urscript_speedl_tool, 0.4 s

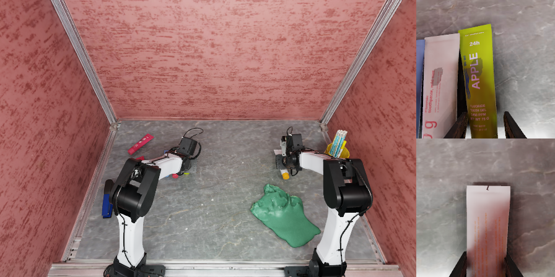R 356 879 577, 1 88 48, 100 -3 2, 34. L -92 873 555, 2 87 49, 100 0 -5, 39. Camera 898, 0 77 64, 100 -1 0

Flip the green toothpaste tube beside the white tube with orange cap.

speedl(in_tool([0.000, 0.000, 0.001, 0.00, 0.00, 0.00]), a=5) # right
rq_move(255) # right
speedl(in_tool([-0.001, -0.001, 0.000, 0.00, -0.01, 0.00]), a=5) # left
rq_move(151) # left
